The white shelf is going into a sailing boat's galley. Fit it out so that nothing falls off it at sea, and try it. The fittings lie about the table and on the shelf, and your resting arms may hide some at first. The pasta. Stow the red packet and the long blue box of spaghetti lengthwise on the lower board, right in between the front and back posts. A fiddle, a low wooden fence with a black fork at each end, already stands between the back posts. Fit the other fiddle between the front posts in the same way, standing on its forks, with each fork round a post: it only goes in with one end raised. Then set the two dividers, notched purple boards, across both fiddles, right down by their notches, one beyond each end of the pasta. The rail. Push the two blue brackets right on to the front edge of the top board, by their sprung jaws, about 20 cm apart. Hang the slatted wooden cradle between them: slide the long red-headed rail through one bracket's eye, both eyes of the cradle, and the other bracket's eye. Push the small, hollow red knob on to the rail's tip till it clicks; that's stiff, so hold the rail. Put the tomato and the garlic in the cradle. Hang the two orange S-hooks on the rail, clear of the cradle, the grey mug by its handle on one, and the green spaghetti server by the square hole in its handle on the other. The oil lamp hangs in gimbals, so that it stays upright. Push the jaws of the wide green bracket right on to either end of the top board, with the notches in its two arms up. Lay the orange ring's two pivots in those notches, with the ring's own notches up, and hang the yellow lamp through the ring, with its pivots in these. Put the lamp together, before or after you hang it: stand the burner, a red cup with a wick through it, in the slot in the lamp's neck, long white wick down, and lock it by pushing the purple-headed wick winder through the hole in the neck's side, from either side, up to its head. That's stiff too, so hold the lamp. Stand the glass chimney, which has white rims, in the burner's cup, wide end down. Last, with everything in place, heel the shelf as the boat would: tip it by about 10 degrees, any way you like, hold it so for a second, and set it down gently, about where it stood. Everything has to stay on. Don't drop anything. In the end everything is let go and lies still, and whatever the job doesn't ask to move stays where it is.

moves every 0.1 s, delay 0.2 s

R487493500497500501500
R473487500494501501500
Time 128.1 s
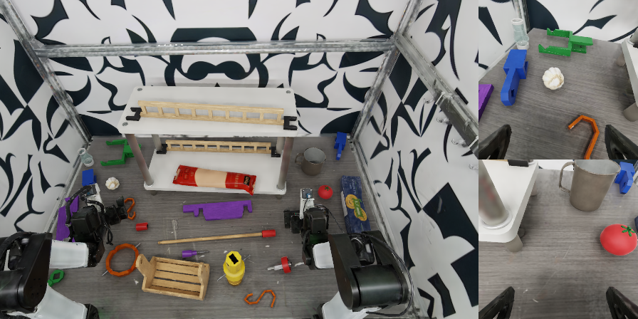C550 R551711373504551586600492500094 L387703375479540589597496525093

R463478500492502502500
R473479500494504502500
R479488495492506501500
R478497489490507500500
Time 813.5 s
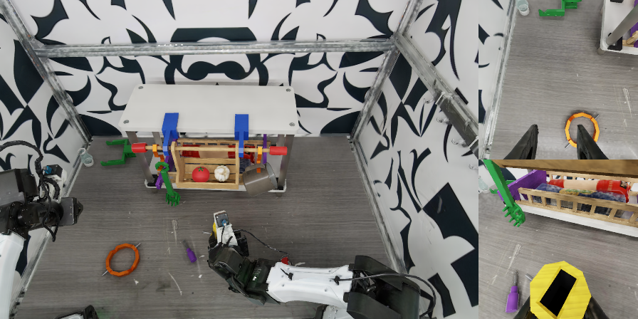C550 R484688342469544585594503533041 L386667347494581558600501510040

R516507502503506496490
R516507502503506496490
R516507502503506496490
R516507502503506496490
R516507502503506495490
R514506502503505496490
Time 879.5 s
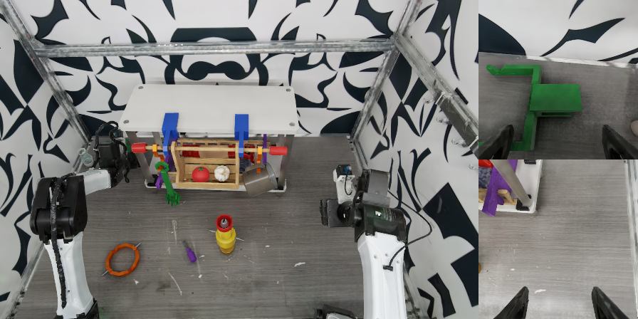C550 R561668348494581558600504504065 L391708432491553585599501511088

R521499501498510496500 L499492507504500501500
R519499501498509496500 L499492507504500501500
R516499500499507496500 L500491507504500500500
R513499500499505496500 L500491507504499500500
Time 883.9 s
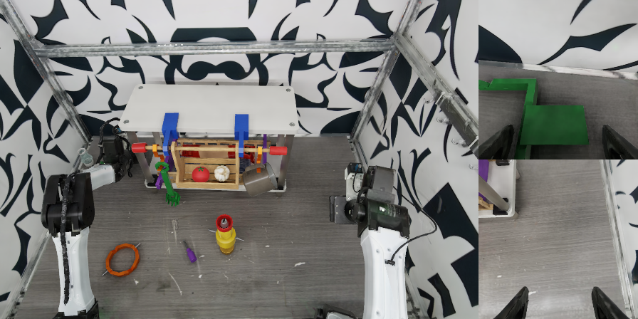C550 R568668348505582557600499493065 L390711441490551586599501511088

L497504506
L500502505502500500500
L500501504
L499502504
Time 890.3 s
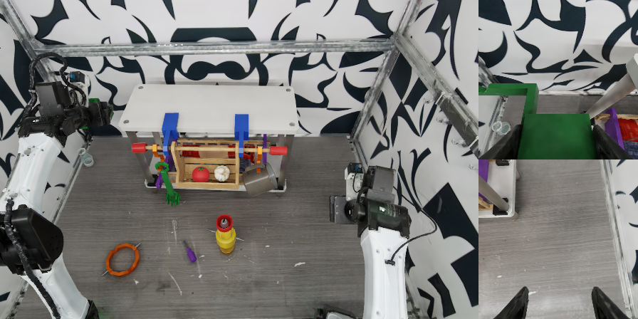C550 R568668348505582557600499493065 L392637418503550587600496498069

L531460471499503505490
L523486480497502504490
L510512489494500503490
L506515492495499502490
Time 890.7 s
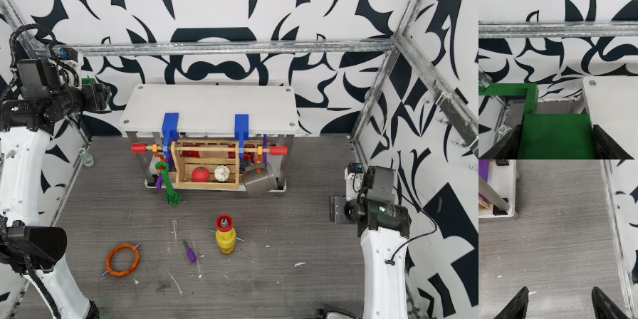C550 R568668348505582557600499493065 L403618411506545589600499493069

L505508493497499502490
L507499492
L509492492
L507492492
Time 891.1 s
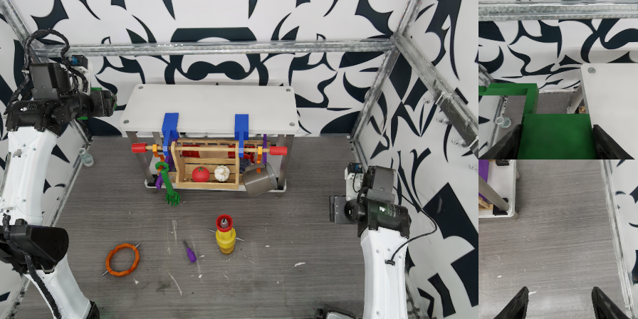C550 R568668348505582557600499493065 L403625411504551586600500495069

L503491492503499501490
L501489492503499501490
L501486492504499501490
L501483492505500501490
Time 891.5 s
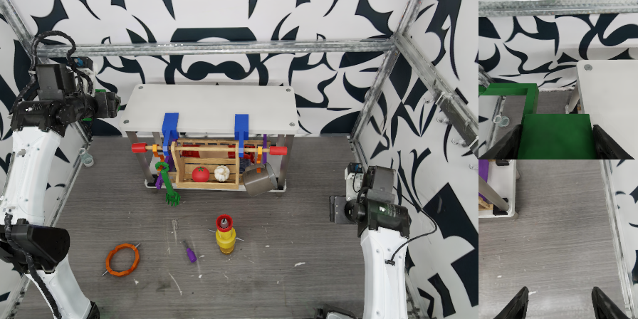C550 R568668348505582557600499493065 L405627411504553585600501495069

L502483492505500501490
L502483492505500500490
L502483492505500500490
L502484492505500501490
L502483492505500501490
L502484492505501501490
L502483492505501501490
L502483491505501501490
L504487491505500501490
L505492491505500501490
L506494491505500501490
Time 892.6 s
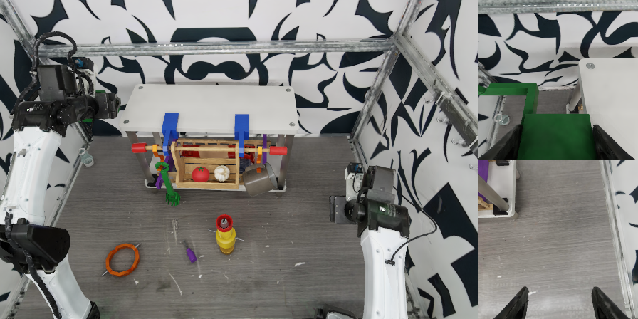C550 R568668348505582557600499493065 L404628411503553584600501495069

L506491493507500501490
L505486494508500501490
L504485494508499501490
L504484494508499501490
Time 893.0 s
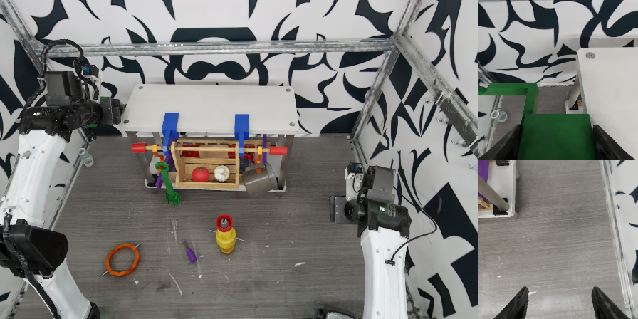C550 R568668348505582557600499493065 L406633410503555583600501495069

L504486493507499501490
L503487493506500501490
L502487493505500501490
L502487493505500501490
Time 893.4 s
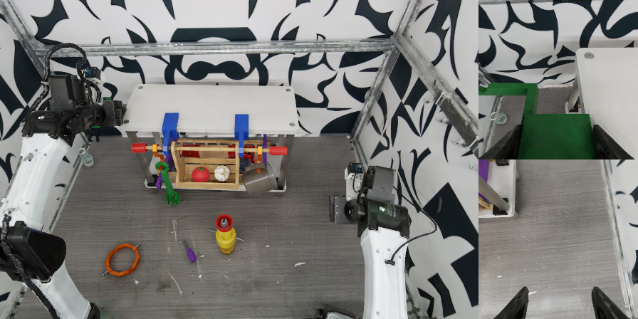C550 R568668348505582557600499493065 L407633410503553585600502496069

L502487492504500501490
L502487492504500501490
L502487492504500501490
L502487492504500501490
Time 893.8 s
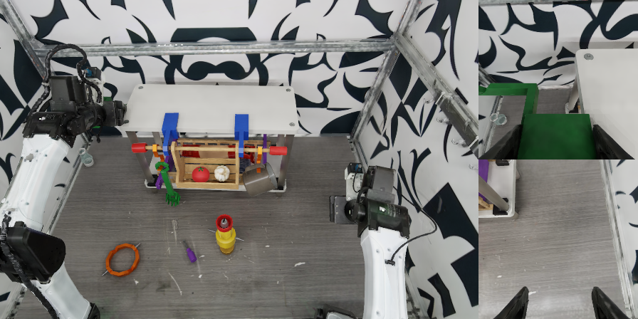C550 R568668348505582557600499493065 L407633410502552585600502496069

L502487492504500501490
L502487492504500501490
L502487492504500501490
L501488493504500500490
L500488494503500500490
L500489495503500500490
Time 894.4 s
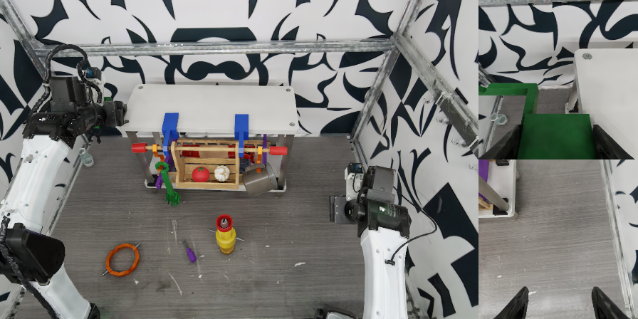C550 R568668348505582557600499493065 L407632410502552586600502496069

L500488495503500500490
L500488495503500500490
L500488495503500500490
L500488495503500500490
L500488495503500500490
L500488495503500500490
L500490496503500500490
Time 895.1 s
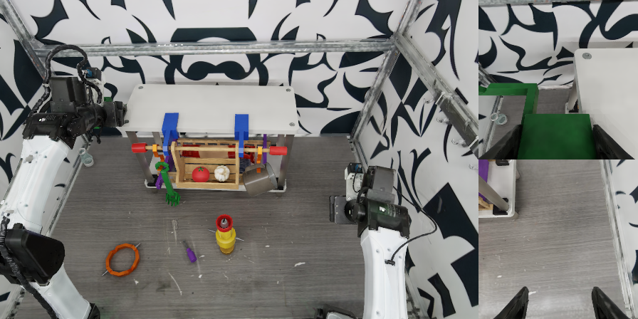C550 R568668348505582557600499493065 L407632409502552586600502496069

L500494498
hold
L500502502
L501504503
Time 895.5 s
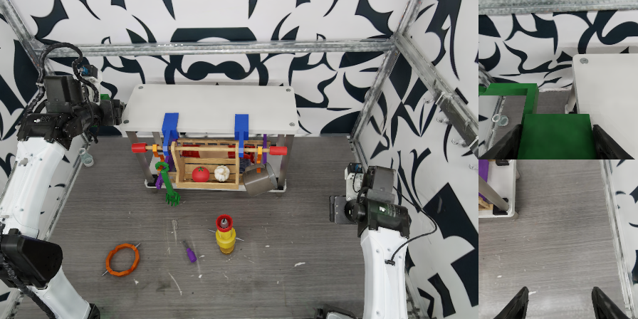C550 R568668348505582557600499493065 L407629408502549587600502496069

L501504503
L500504503
L500504503
L500504503
L501504503
L501504503
L500504502
L500504502
L500505502
L501508502
L501510502501500501490
L501509502
L501503501
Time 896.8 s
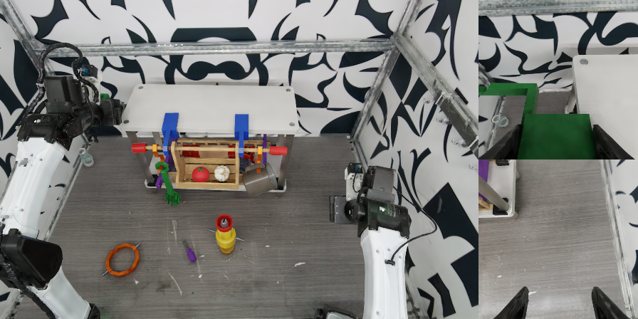C550 R568668348505582557600499493065 L407630408502549587600502496069

L500496502
L500494500
L500495499
L500497499
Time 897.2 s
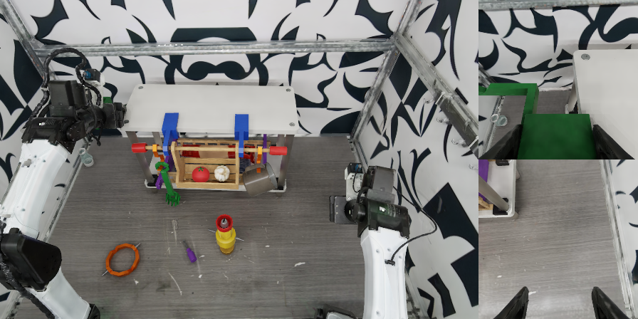C550 R568668348505582557600499493065 L407631408502549587600503496069

hold
hold
hold
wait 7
L500504500500500498490
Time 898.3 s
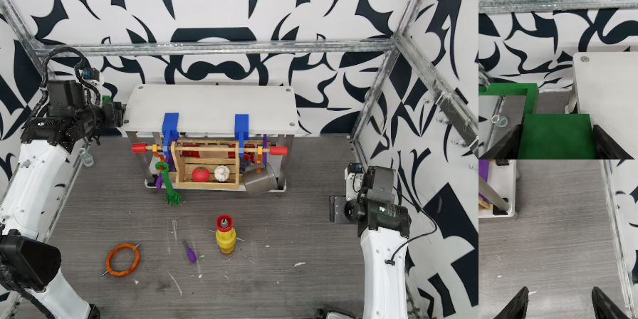C550 R568668348505582557600499493065 L407631408502548588600503496069

L501507501
L501510500500500496490
L501511501500500495490
L502512502500500494490
L502510502500500494490
L501510502499501495490
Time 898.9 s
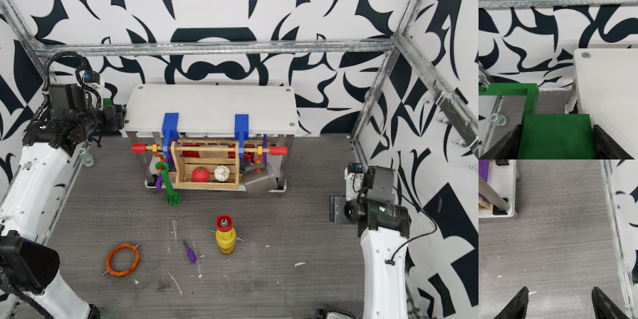C550 R568668348505582557600499493065 L407633408502547588600501497069

L501510502498501496490
L500510501498501497490
L501509501498501497490
L500509501498501498490
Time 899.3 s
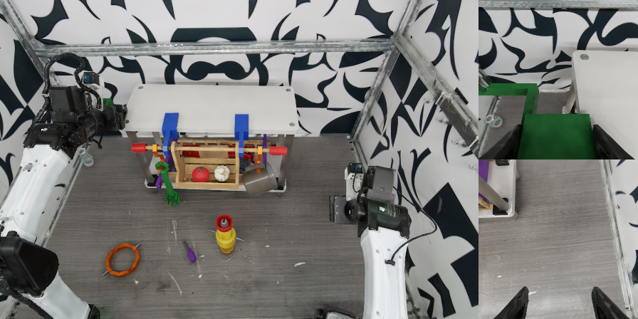C550 R568668348505582557600499493065 L408633408503546589600499497069

L500509501497501498490
L500509501497501498490
L500509501498500498490
L500509501498500498490
L500509501497500498490
L499509500497501498490
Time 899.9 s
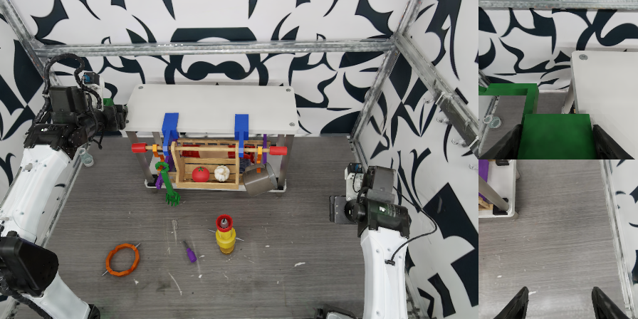C550 R568668348505582557600499493065 L408633408504546589600498497069

L499509500497501498490
L499509500497501498490
L500509500497501498490
L500509500497500499490
L500509500497500499490
L500509500497500498490
L499509500497500498490
L499509500497500498490
L499509500497500498490
L503509500497500498490
L507509500497500498490
L510508500497500499490
L512508499497500499490
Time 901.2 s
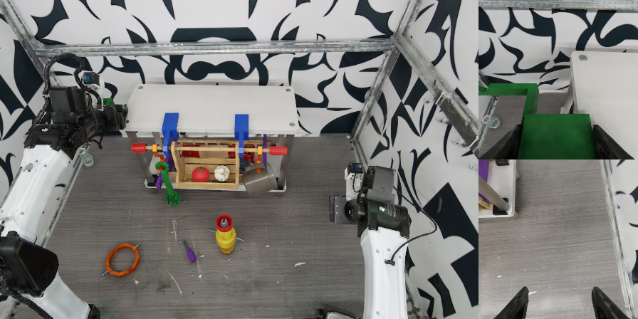C550 R568668348505582557600499493065 L409633408504546589600497497069

L513508499497501499490
L511509499497500499490
L513508499497501499490
L515508499497502499490
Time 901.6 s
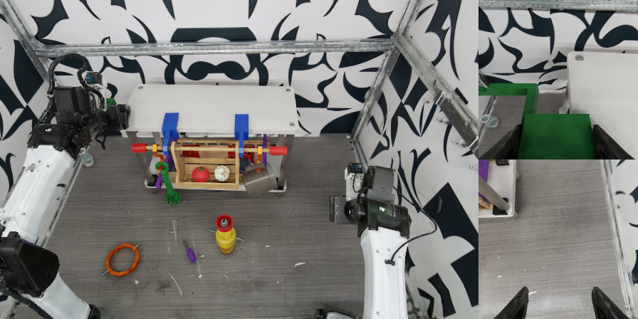C550 R568668348505582557600499493065 L410633408503546589600497499069

L515508499497502499490
L514508500497503498490
L514508500497504498490
L514508500496505498490
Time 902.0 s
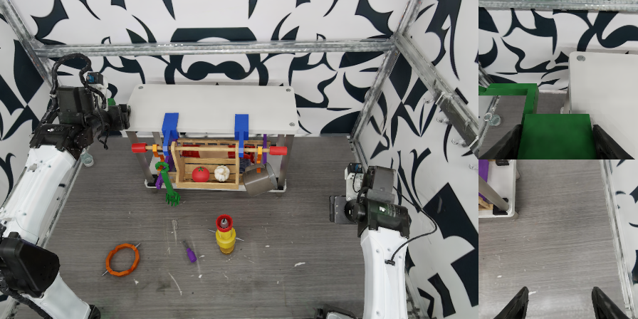C550 R568668348505582557600499493065 L410633408500546589600499501069

L514508500496505498490
L514508500497505498490
L514508500497505498490
L514508500497505498490
L514508500497505498490
L514508500497505498490
L514508500497504498490
L514508500497504498490
L513508500497504498490
L513508500497505498490
L513508500497505498490
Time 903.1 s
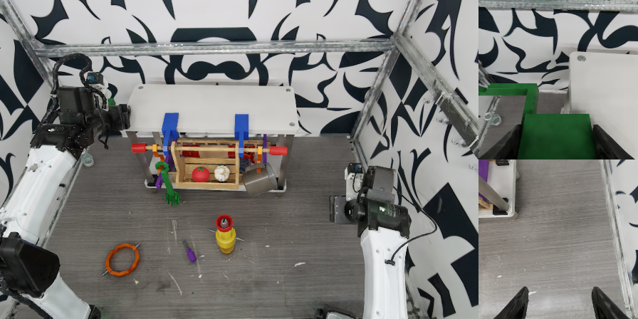C550 R568668348505582557600499493065 L410633408499546589600498502069

L513508500497505498490
L513508500497505498490
L513508500497505498490
L513508500497505498490
L512508500497504498490
L512507500497504498490
L512507500497504498490
L511507500497504499490
L511507500497505499490
L511507500498505499490
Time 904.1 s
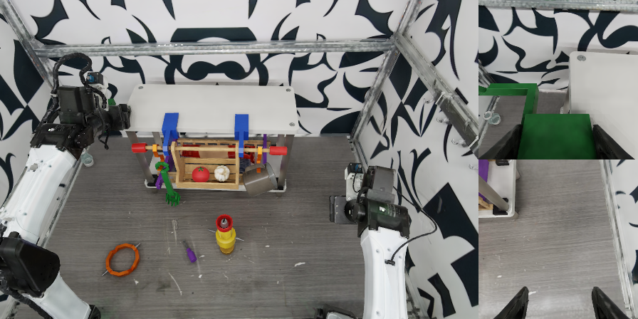C550 R568668348505582557600499493065 L411633408499546589600498502069

L511507500498504499490
L511507500498504499490
L511507500498504499490
L511507500498504499490
L511507500498504499490
L511507500498504499490
L511507500498504499516
L511507500498504499516
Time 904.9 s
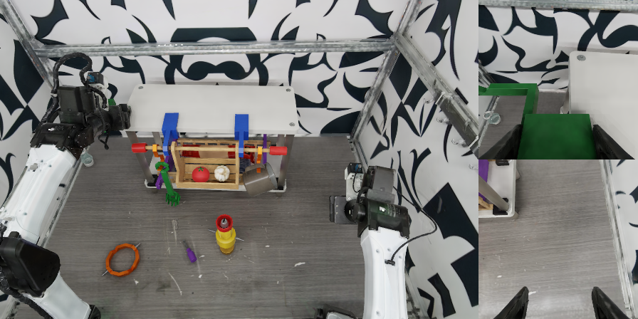C550 R568668348505582557600499493065 L411633408499546589600498502069

L511507500498504499514
L496506502
L496506502
L496506502
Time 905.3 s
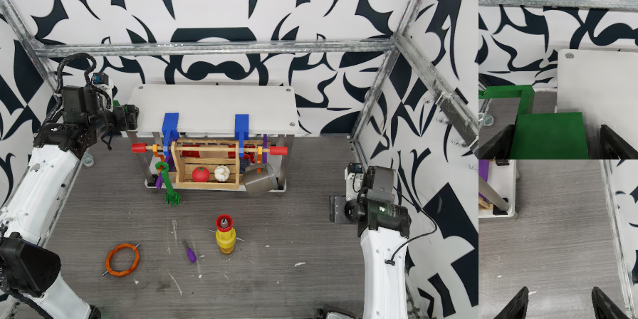C550 R568668348505582557600499493065 L415633407504547588600496498085

L496506502
L496506502
L497505501
L497506501
L497505501
L497505501
L497505501
L497505501
L497505501
L497505501
L497505501
L497505501
L497505501
L497505501
L497505501
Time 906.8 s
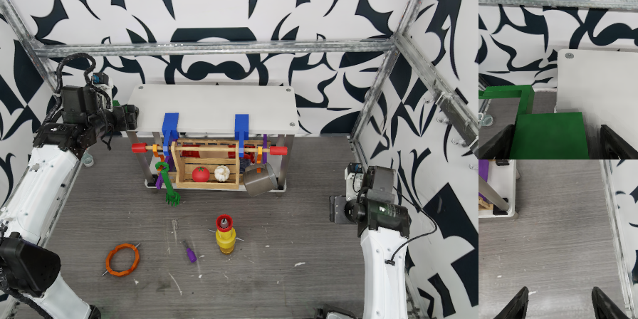C550 R568668348505582557600499493065 L415633407504547588600496497085

L497504501
L497504501
L501502501498499499500
L505500501497500498500
L508497502496500497500
L511495502495500497500
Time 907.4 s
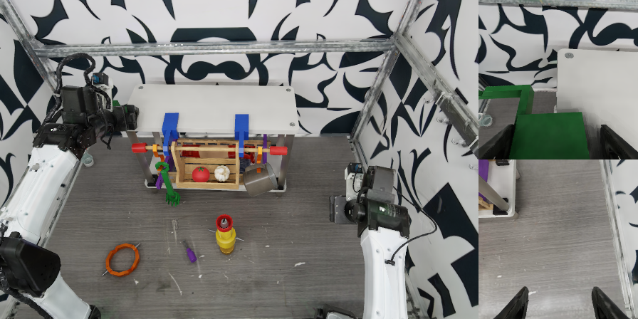C550 R568668348505582557600499493065 L415633408505547588600496497085

L511495501497500497500
L511494499
L510494499
L511494499
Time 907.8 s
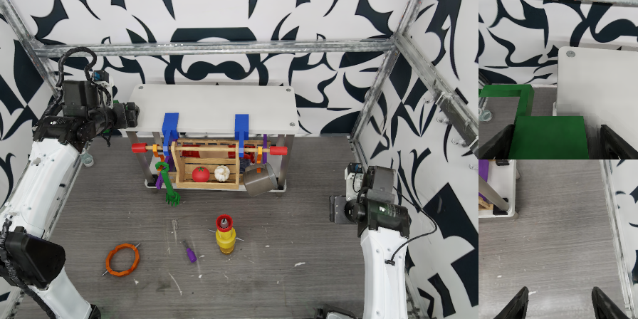C550 R568668348505582557600499493065 L415634408504551586600494498085

L511494499
L510494499
L510494499
L510494499
L510494499
L511494499
L510494499
L510494499
L510494499
L510494499
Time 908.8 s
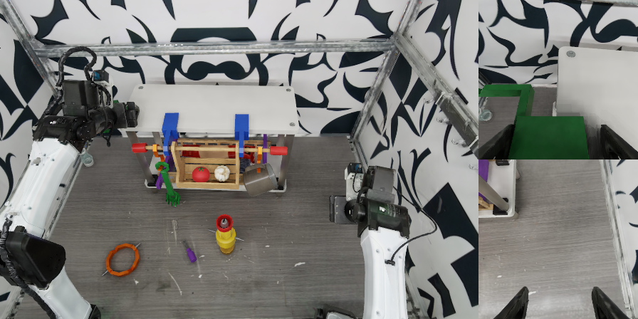C550 R568668348505582557600499493065 L415634408504552585600494499085

L510494499
L510494498
L510494499
L510494499
L510494498
L510494499
L510494499
L510494499
L510494498
L513495498
L516496498
L517496498501502498500
L517496498501502498500
L517496498501503498500
L517496498501503498500
L517496497501503498500
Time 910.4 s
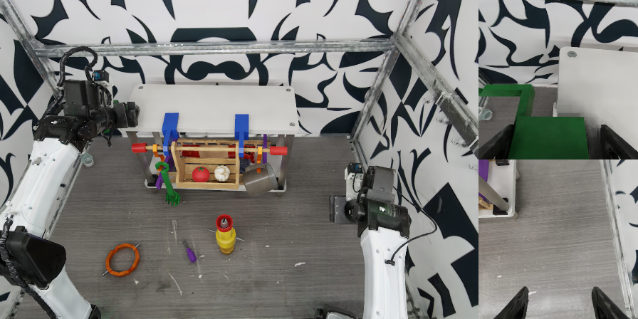C550 R568668348505582557600499493065 L415634409503552586600494500085

L517496497501503498500
L517496498501503498500
L517496498501503498500
L517496497501503498500
L517496497501503498500
L517496497501504498500
L517496497501504498500
L517496497501504498500
L517496497501504498500
L517496497501504498500
L517496497501504498500
L517495497501504498500
L517496497501504498500
L517496497501504498500
L517496497501504498500
L517496497501504498500
L517496497501504498500
L517496498501504498500
L517496497501504498500
L519496497501504498500
L522496497501504498500
L522496497501504498500
L522496497501504497500
L521496497501504497500
L521496497501505497500
L521496497501505497500
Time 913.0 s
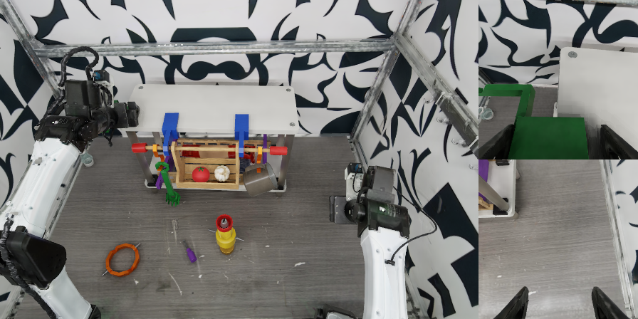C550 R568668348505582557600499493065 L415634409502551586600494501085

L521496497501505497500
L521496497501505497500
L521496497501505497500
L521496497501505497500
L521496497501505497500
L521496497501505497500
L521496497501505497500
L521496497501505497500
L521496497501505497500
L521496497501505497500
L521496497500505497500
L521496497501505497500
L521496497501505497500
L522496497501505497500
L521496497501505497500
L521496497501505497500
L521496497501505497500
L521496497501505497500
L500500500500500500500
hold
hold
hold
hold
L500500500
hold
hold
hold
hold
hold
hold
L505499499
L509498499500502499500
L508499499
L512498499
L515498498500503498500
L516497498500503498500
L519497498500504498500
L522496497501504498500
L524496497501505497500
L524496497501505497500
L524496497501505497500
L524496497501505497500
L523496497501505497500
L523496497501505497500
L524496497501505497500
L524496497501505497500
L524496497501505497500
L523496497501505497500
L523496497501505497500
L524496497501505497500
L524496497501505497500
L523496497501505497500
L523496497501505497500
L524496497500505497500
L523496497501505497500
L523496497501505497500
L524496497501505497500
L523496497501505497500
L523496497501505497500
L524496497501505497500
L523496497501505497500
L523496497501505497500
L500500500500500500500
hold
hold
hold
hold
L500500500
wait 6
L503499499
L506497499500502499500
L508496499
L510495498500503498500
L513493498501504498500
L515492497501505497500
L515492497501505497500
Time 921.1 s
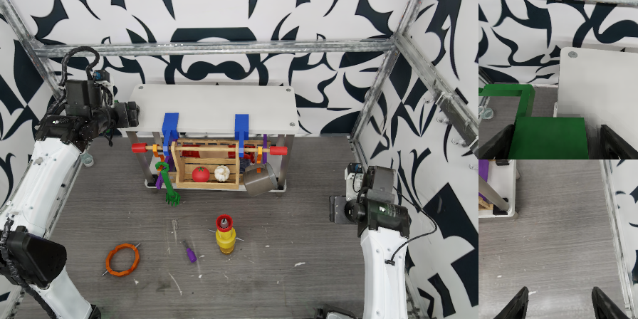C550 R568668348505582557600499493065 L415634409501552586600495502085

L515492497501505497500
L515492497501505497500
L515492497501505497500
L515492497501505497500
L515492497501505497500
L515492497501505497500
L515492497501505497500
L515492497501505497500
L515492497501505497500
L515492497501505497500
L515492497501505497500
L515492497501505497500
L515493497501505497500
L515492497501505497500
L515492497501505497500
L515492497501505497500
L515492497501505497500
L515493497501505497500
L515492497501505497500
L515492497501505497500
L515492497501505497500
L515492497501505497500
L515492497501505497500
L515492497501505497500
L515492497501505497500
L515492497501505497500
L515492497501505497500
L515492497501505497500
L515492497501505497500
L515492497501505497500
L515493497501505497500
L515492497501505497500
L514491497501505498500
L514490497501505499500
L514489497501505500500
L513488497501505501500
L513488497502505501500
L513488497502505501500
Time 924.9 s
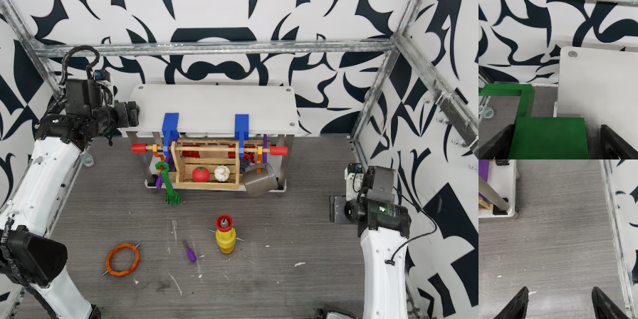C550 R568668348505582557600499493065 L415634409502553585600495501085

L512488497503504500500
L512488497503504500500
L512488497503504500500
L512488497503504500500
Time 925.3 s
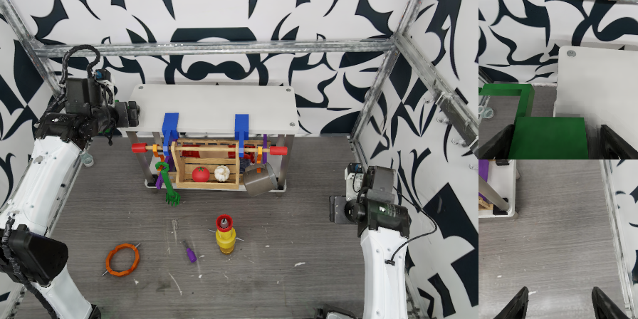C550 R568668348505582557600499493065 L415634409502553585600495500085

L512488497503504500500
L512488497503504500500
L512488497503504500500
L511488498503504500500
L511488498503503500500
L510488497503503500500
L510489498503503500500
L508489498502502499500
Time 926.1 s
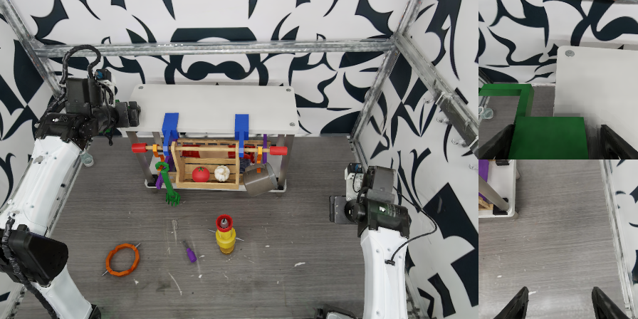C550 R568668348505582557600499493065 L416633408503553585600496499085

L507489498
L507489498
L500491498
L491492499502495502500
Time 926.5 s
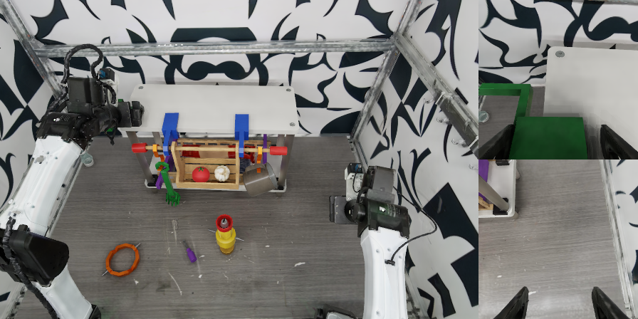C550 R568668348505582557600499493065 L421633408510553585600494493085

L488492500502495502500
L488492500502495502500
L488492500502495502500
L488492500502495502500
L488492500502494502500
L489492500502495502500
L489492500502495502500
L489492500502495502500
L489492500502495502500
L490493500502496501500
L490494500502497501500
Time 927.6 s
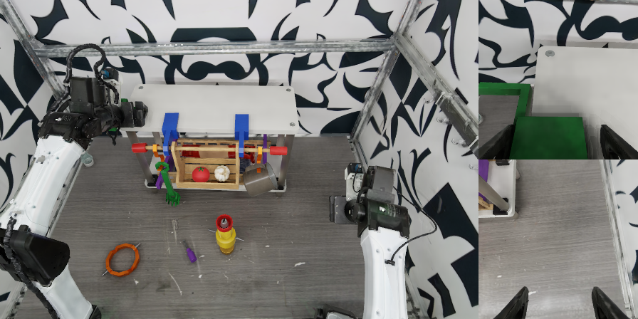C550 R568668348505582557600499493065 L421633408510553584599493492085

L491495500501497501500
L492496500501498501500
L492496500500499500500
L493497500
L493497500
L493497501
L493497501
L493497501
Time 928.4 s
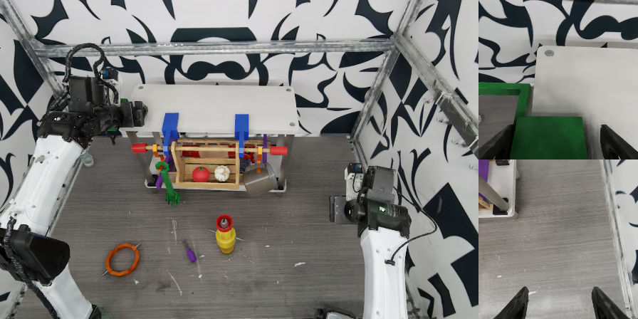C550 R568668348505582557600499493065 L421633408511553584599493491085

L493497501
L493497501
L493497500
L494497501
L494497501
L494497501
L494497501
L494498501
L494498501
L494498500
L494498500
L494498501
L494498501
L494498500
L494497500
L494497501
L494498501
L494498501
L494497500
L494498501
L494498501
L494498501
L494498501
L494498500
L494498500
L494498501
L494498500
L494498501
L494498500
L494497500
L494498500
L494498501
L494498501
L494498501
L494498500
L494498500
L495498500
L494498500
L494498501
L494498500
L495498500
L494498501
L495498500
L494498500
L495498500
L495498501
L494498500
L495498500
L495498500
L494498501
L494498500
L494498500
L495498500
L495498500
L494498500
L495498501
L494498500
L494498500
L495498500
L494498500
L494498500
L494498500
L494498500
L495498500
L495498500
L496498500
L495498500
L496498500
L495498500
L496498500
L496498500
L496498500
L495498500
L495498500
L496498500
L496498500
L496498500
L497498500
L497498500
L497498500
L497498500
L497498500
L497498500
L497498500
L498498500
L495489499
L491480498
L491469490
L492467483
